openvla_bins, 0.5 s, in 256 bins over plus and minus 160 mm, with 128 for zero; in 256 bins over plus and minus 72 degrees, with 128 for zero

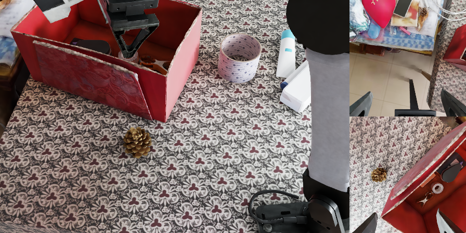R -81 -123 541, -18 60 78, -39 -77 51, 75. L -463 -180 440, -5 12 99, 100 -8 6, 92. Camera 555, 0 -58 -82

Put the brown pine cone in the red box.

134 205 144 133 112 81 218 128 128 128 128 128 128 255
